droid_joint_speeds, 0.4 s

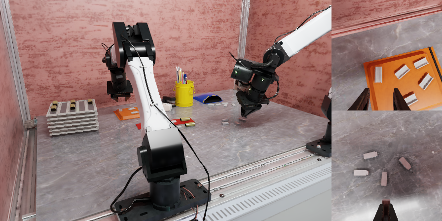R joints 44 84 45 -35 24 54, 255 -158 60, 48 -12 -87, -23 -97 1, 9. L joints -5 138 116 -30 8 8, 606 215 73, 58 -20 -79, -30 -95 2, 35. Camera -370 485 360, 85 -42 -32, -44 -90 0

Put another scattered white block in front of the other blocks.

[0.01, 0.00, 0.01, -0.01, 0.00, 0.01, 0.97, 0.00, 0.00, 0.00, 0.00, 0.00, 0.00, 0.61]
